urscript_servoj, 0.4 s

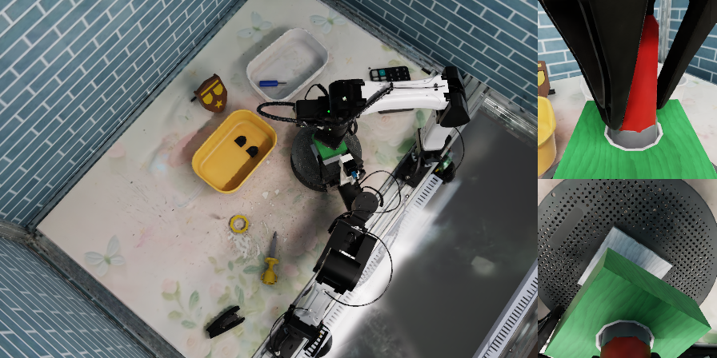R joints 40 96 91 -86 1 35, 225 -117 181, -1 -2 -100, 9 -100 2, 26. L joints -80 116 40 76 -51 0, 200 -102 137, 87 -50 1, -50 -87 0, 72. Camera 72 344 1417, 17 -21 -96, -79 -62 0
servoj([0.7031, 1.6765, 1.5957, -1.5085, 0.0154, 0.6135]) # right
rq_move(185) # right
servoj([-1.3939, 2.0249, 0.7013, 1.3308, -0.8824, -0.0012]) # left
rq_move(59) # left

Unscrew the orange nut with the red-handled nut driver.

servoj([0.7111, 1.6699, 1.5884, -1.4978, 0.0194, -0.4219]) # right
rq_move(255) # right
rq_move(171) # left
